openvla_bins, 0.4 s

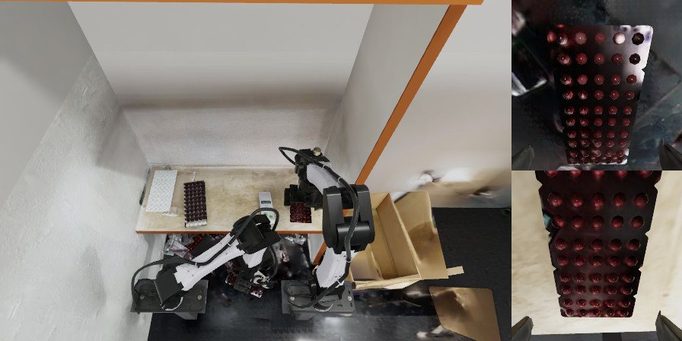R 166 132 997, 0 58 81, 100 5 -3, 92. L -38 467 1201, -5 57 82, -36 76 -55, 92. Camera 1310, 1 -57 -82

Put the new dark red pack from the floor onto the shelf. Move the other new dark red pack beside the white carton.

128 128 128 128 128 128 255 128 128 129 128 128 128 255
